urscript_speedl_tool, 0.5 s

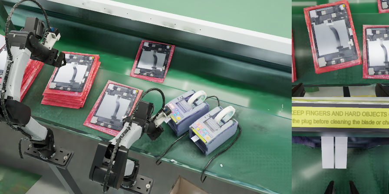R 47 1139 647, 50 79 35, 58 0 -82, 20. L -396 895 839, 16 89 44, 94 1 -35, 93. Camera 1203, -1 81 59, 100 1 0

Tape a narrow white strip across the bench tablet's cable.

speedl(in_tool([0.000, -0.001, 0.000, 0.00, 0.00, 0.00]), a=5) # right
rq_move(201) # right
speedl(in_tool([0.000, 0.000, 0.000, 0.00, 0.00, 0.00]), a=5) # left
rq_move(0) # left
